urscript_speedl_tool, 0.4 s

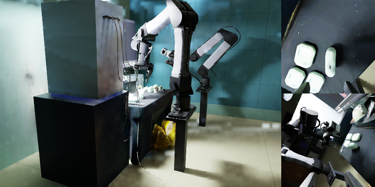R 172 74 1387, -69 1 -72, -34 87 34, 44. L 6 170 1152, -11 98 15, 99 10 12, 49. Camera 270, 0 21 98, 100 0 0

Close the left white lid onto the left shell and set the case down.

speedl(in_tool([0.000, 0.000, 0.000, 0.00, 0.00, 0.00]), a=5) # right
rq_move(131) # right
speedl(in_tool([0.000, -0.001, -0.001, 0.00, 0.00, 0.00]), a=5) # left
rq_move(115) # left
